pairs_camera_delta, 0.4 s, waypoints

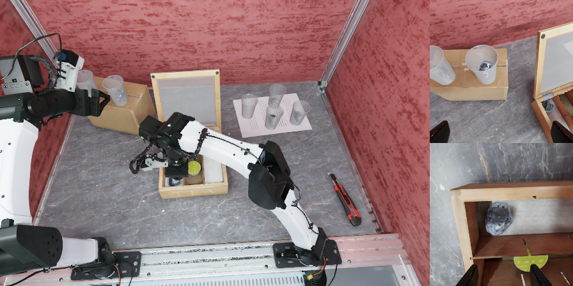R -120 90 787, -10 50 86, -7 -86 50, 47. L -341 -131 672, 23 -31 92, 96 21 -17, 93. Camera 821, -1 -55 -83

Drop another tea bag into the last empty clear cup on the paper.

R: position x=-19 y=+22 z=+32 rotation rx=+0.8 ry=+2.0 rz=-1.3 grip=+1 | L: position x=+0 y=+0 z=+0 rotation rx=+0.0 ry=-0.1 rz=+0.1 grip=+1
